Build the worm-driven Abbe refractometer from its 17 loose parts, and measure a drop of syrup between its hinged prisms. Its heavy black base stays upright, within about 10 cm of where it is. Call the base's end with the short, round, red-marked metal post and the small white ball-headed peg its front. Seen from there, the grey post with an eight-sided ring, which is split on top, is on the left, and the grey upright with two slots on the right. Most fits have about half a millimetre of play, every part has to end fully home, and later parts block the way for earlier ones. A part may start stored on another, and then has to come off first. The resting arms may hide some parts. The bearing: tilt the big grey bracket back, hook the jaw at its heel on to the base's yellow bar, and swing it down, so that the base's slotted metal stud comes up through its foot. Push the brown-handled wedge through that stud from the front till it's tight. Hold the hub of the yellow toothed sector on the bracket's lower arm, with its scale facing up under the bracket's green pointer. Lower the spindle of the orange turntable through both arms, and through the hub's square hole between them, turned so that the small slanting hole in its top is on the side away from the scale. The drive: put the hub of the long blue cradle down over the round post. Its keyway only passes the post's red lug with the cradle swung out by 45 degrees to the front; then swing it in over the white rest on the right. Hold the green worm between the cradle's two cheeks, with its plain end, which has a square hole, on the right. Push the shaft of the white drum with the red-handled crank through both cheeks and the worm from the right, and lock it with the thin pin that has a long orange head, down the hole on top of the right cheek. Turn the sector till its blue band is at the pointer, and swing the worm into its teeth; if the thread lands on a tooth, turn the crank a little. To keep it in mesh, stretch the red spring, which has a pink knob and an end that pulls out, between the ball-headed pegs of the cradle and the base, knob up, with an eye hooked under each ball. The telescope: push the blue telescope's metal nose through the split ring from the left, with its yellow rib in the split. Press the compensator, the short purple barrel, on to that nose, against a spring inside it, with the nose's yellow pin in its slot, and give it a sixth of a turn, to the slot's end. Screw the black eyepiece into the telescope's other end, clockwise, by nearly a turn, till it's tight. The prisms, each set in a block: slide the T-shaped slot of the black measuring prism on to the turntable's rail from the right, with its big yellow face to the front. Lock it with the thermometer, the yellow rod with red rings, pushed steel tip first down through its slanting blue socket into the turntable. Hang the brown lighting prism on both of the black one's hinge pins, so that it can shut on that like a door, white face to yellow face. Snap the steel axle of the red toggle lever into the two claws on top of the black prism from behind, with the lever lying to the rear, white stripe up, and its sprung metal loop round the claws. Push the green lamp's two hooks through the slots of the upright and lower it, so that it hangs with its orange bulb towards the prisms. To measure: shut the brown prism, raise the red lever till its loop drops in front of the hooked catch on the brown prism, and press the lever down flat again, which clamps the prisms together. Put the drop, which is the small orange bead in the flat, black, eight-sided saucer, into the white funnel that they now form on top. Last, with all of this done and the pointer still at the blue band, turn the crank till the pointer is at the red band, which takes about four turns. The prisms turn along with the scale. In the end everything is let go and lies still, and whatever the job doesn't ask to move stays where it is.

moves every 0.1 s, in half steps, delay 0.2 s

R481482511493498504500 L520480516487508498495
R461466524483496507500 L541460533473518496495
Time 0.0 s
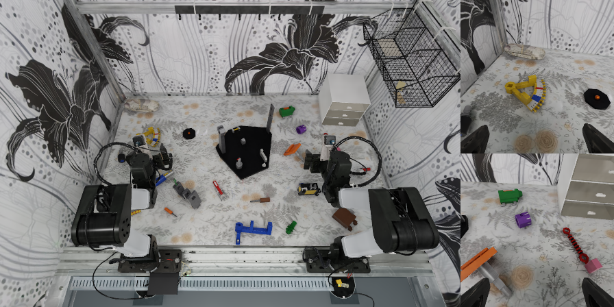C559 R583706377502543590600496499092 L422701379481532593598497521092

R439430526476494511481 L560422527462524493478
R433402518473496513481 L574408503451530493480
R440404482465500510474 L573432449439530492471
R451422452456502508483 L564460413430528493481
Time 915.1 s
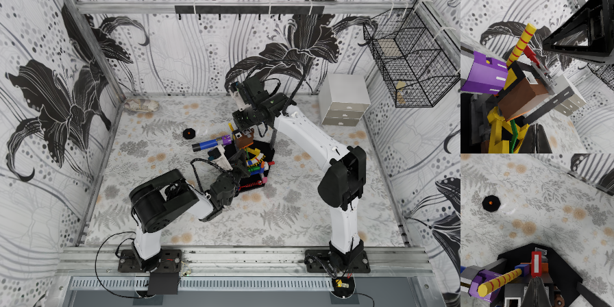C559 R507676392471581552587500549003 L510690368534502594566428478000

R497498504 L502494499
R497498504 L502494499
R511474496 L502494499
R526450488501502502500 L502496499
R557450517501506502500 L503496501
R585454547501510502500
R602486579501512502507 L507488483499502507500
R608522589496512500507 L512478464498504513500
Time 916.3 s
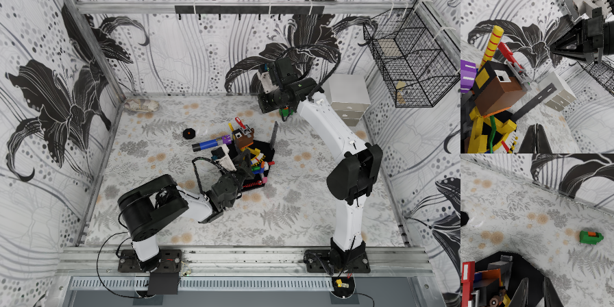C559 R533671408479579557593499536027 L517680366540502592568432472000

R581596581496502502528 L559534566469532594500
R586604578496504502518 L545550558464536597500
R581612570496502502526 L526566543459542595500
R577616565496502502517 L512580530453546594500
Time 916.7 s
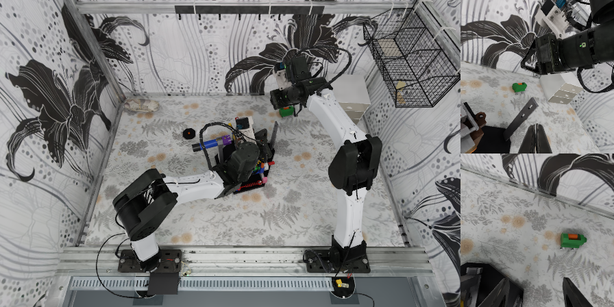C559 R548681420482579559595499531063 L530668379547519586582454466000

R566614558497500504517 L488578511448550588500
R557612555497498504509 L471570497445552582500
R544610547498498505505 L452564474440556574500
R533608544 L438562457436558567500
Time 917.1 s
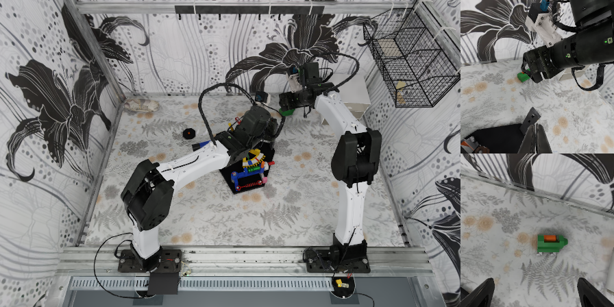C559 R561694428485579559596498527088 L533667386551549570586478453000

R518602538497496504500 L428568434433558557500
R508598536497496504500 L424570423431556549500
R498586530497496504500 L436584421438546536500
R493572529497496504500 L453586430446536527500
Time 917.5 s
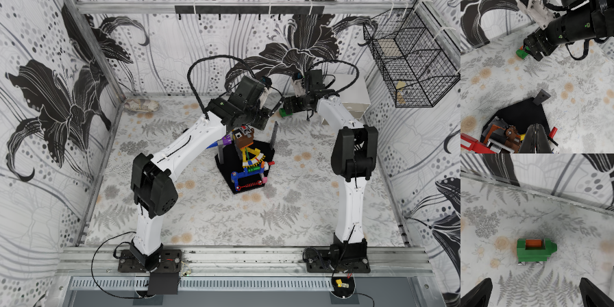C559 R566706434486579559597498525088 L525665384551574544576486436000

R490556528500496504500 L476586443460524519500
R493544529500496504500 L495572462473516513500
R494536522500496504500 L498552480481510508500
R494532515500496504500 L498546488486506508500
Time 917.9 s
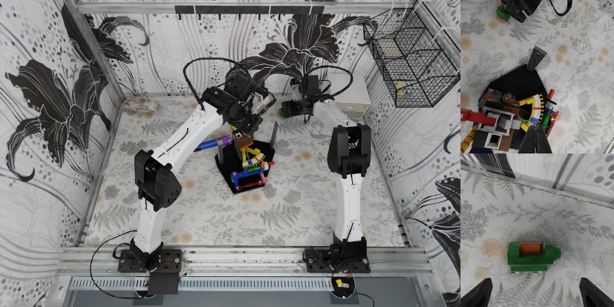C559 R566713436486580559597499525088 L520672377549584523568480429000

R496532509497496504500 L495542491488504507500
R495534507497496504500 L496540493489502508500
R496534505496496505500 L496540493489502508500
R496534505496496505500 L495538496489502508500
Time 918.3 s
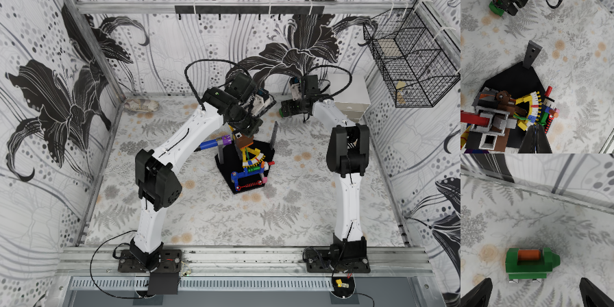C559 R566713438486579560597498525088 L521673376549584521566479428000

R496534505496496505500 L494538497488500507500
R496534505496496505500 L495538496488500507500
R496534505496496505500 L497534495489500506500
R497532504495496503500 L497534495489500506500
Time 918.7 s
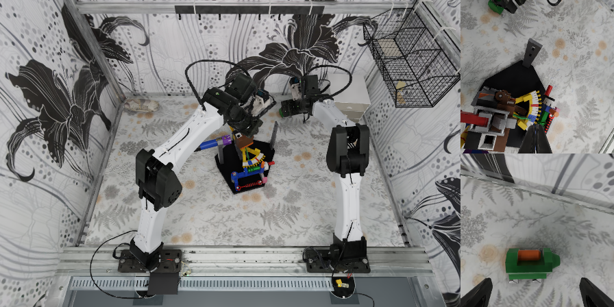C559 R566713438485579560597499526088 L521673376549585521566479428000

R499520503 L495534496489500506500
R498504501 L495536496489500506500
R500494500 L495536496489500506500
R502494499 L495534496489500506500
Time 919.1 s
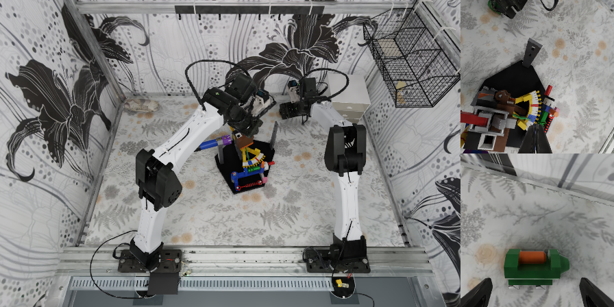C559 R565718438483580558596500527088 L521673376549585521566479428000

R503494501 L496532497489500506500
R502494499 L498532496489500506500
R502494499 L498532496489500506500
R502496499 L498532496489500506500
R502496499 L496532497489500506500
R502496499 L496532497489500506500
R502496499 L496528497491500505500
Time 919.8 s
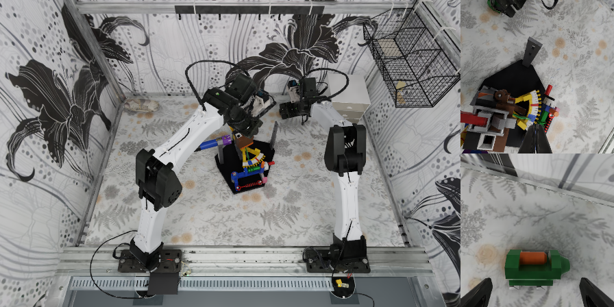C559 R564718438483580558596501527088 L520674376549585520566479428000

R502496499 L498520496493500504500
R502496499 L498516496495500503500
R502496499 L498516496495500503500
R502496499 L498518496495500503500
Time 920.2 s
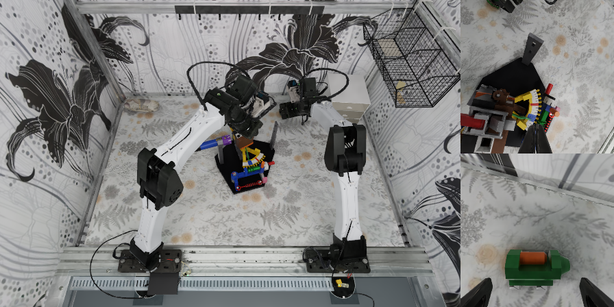C559 R564717438483580558596500528088 L520675375548586519566478428000

L498516496495500503500
L496518497495500503500
L496516497495500503500
L496518497495500503500
L498516496495500503500
L498518496495500503500
R500496500 L496518497495500503500
L496516497495500503500
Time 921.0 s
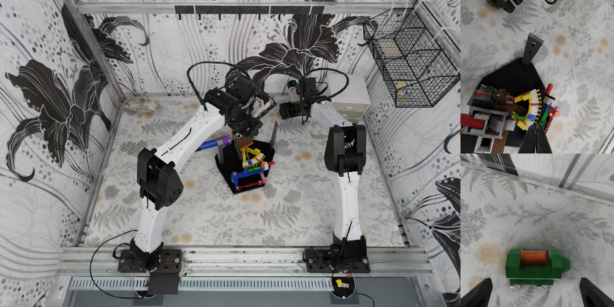C559 R564717438483580558596501528088 L520675375548586519566478428000

L496518497495500503500
R501496502 L498516496495500503500
R501496502 L498518496495500503500
L498518496495500503500
L496516497495500503500
L496516497495500503500
L498518496495500503500
L498518496495500503500
L498516496495500503500
L496518497495500503500
L496516497495500503500
L496518497495500503500
L498516496495500503500
L498516496495500503500
L498518496495500503500
L496516497495500503500
L496518497495500503500
L496518497495500503500
L498518496495500503500
L498518496495500503500
L498518496495500503500
L496518497495500503500
L496516497495500503500
L496516497495500503500
L498516496495500503500
L498516496495500503500
L498516496495500503500
L498516496495500503500
L496516497495500503500
L496516497496500505500
L498514496
L496512497
L497510499
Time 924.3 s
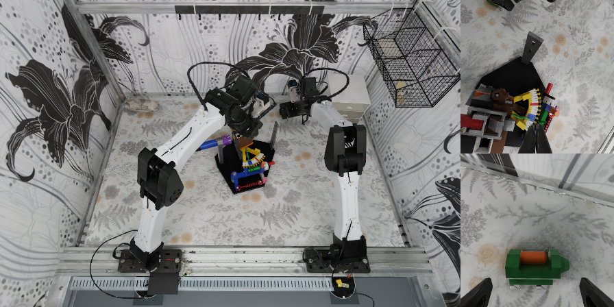C559 R564717438483580558596501528088 L520676375548586518566478429000

L496508500
L497508499
L498508501
L498506501
L496506502
L496506502
L498504501
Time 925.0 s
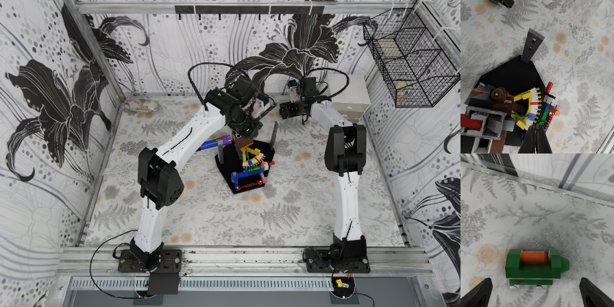C559 R564717438483580558596501528088 L520677375547587517567478429000

hold
hold
L496504502
L498502501
hold
hold
L496502502
L496502502
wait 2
R502510508
R504520516503500501500
R505526518
R501544515
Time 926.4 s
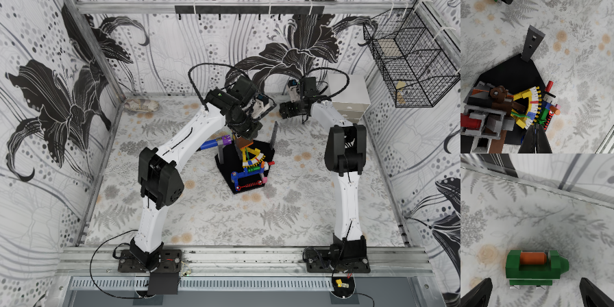C559 R565715439483579559596500528088 L520677375547587516567478429000

R498554513
R492554511
R491546509
R491540509
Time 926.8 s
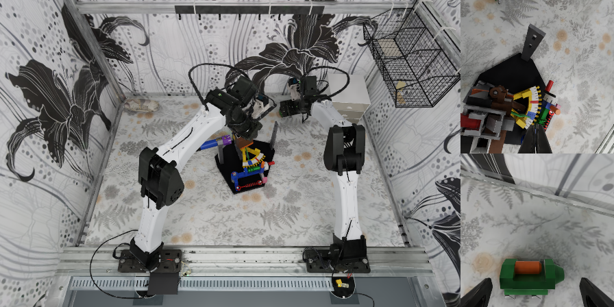C559 R565718441483578560596500527088 L520678375546587516567478429000

R494540510
R495540507
R497540504
R498538501
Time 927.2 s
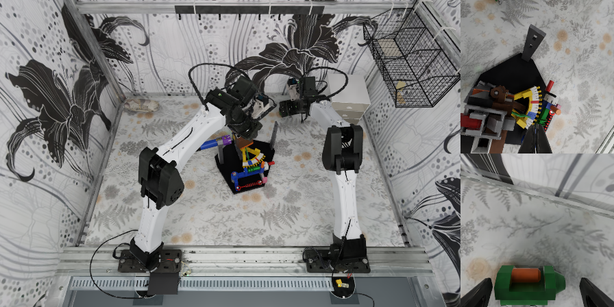C559 R565719443483578560596500527088 L520677375546587517567478429000

R497536499
R497534499
R497534499
R497534499
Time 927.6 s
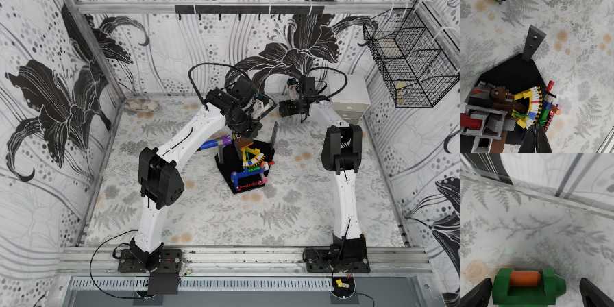C559 R565719444483578560596500527088 L520677375546587517567478429000

R497536499
R496536497
R498538496
R498536496
R498536496
R498536496
R498536496
R498536496
R498534496
R497524499
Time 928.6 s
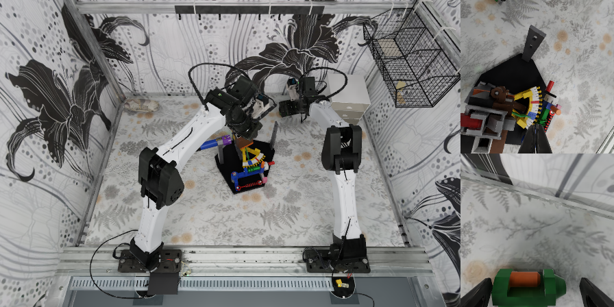C559 R565721443483578560596500527088 L520677375546587517567478429000

R498510501
hold
hold
hold
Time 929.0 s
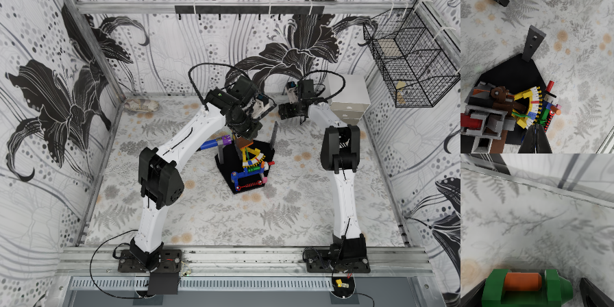C559 R565724443483580558596501527088 L520677375546587517567478429000

hold
R498500501502498499460
R498500501500498500460
R498500501500500500460
R497500499500500500460
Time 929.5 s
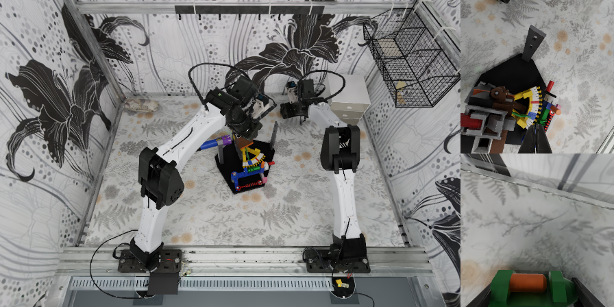C559 R565724443483579559596501527070 L520677375546587517567478429000

R497500499500500500460
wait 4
R498468496
R499436494501498497490
R498394483511490487490
R496356475524484478490
